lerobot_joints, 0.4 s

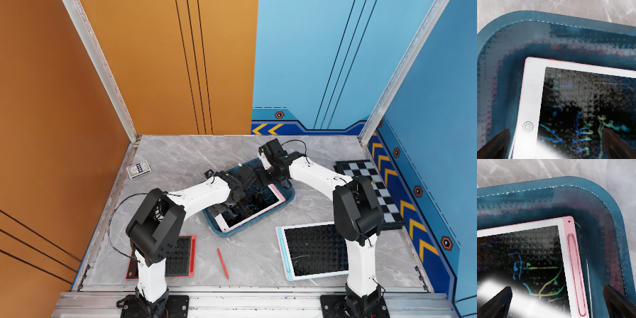R joints 30 119 93 -37 2 8, 440 -61 76, 40 19 -90, 38 -93 -3, 94. L joints -40 108 77 -48 -25 -76, 342 114 70, 40 21 -89, 60 -79 8, 94. Camera -126 54 875, 64 0 -77, 0 -100 0
{"right_j1.pos": 29.5, "right_j2.pos": 118.8, "right_j3.pos": 93.3, "right_j4.pos": -36.9, "right_j5.pos": 1.8, "right_j6.pos": 7.5, "right_grip.pos": 99, "left_j1.pos": -39.6, "left_j2.pos": 107.7, "left_j3.pos": 76.6, "left_j4.pos": -47.6, "left_j5.pos": -24.7, "left_j6.pos": -75.7, "left_grip.pos": 99}

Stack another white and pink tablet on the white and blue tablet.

{"right_j1.pos": 30.5, "right_j2.pos": 121.8, "right_j3.pos": 92.7, "right_j4.pos": -35.3, "right_j5.pos": 2.8, "right_j6.pos": 7.5, "right_grip.pos": 100, "left_j1.pos": -39.9, "left_j2.pos": 110.2, "left_j3.pos": 74.8, "left_j4.pos": -45.7, "left_j5.pos": -25.2, "left_j6.pos": -76.3, "left_grip.pos": 99}
